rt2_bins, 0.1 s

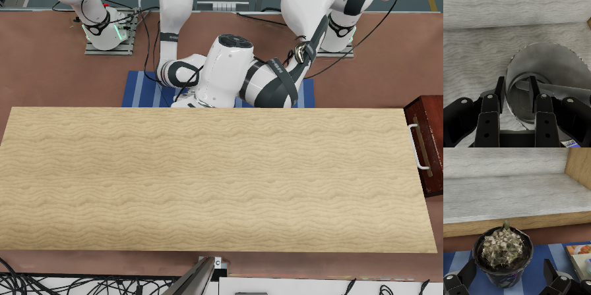R 559 -98 55, 86 -13 -50, -16 -99 -1, 86. L 741 -69 372, 64 -34 -69, -25 -94 23, 30. Camera 880 27 1034, -32 -1 -95, -1 100 -1

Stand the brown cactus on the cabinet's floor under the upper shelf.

0 128 128 128 129 128 128 6 113 136 129 128 128 128 169
